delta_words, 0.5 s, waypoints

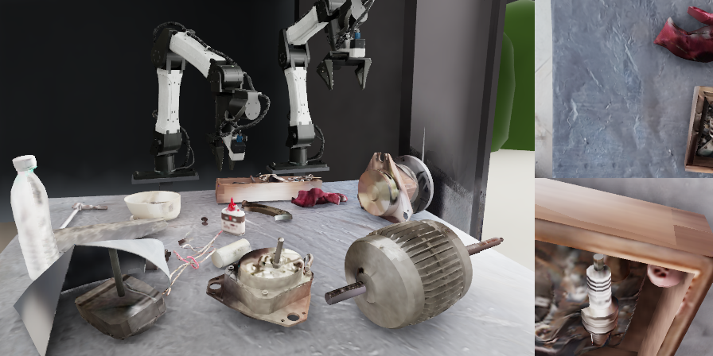R -116 275 1164, -4 100 1, -91 -3 -41, 29. L 223 60 1244, 11 90 -43, -96 -1 -27, 94. Camera 369, 0 26 97, 100 0 0

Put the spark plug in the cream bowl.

R right 11 up 12 away 9 tipnear 3 cw 3 tipright 1 close 2 L right 0
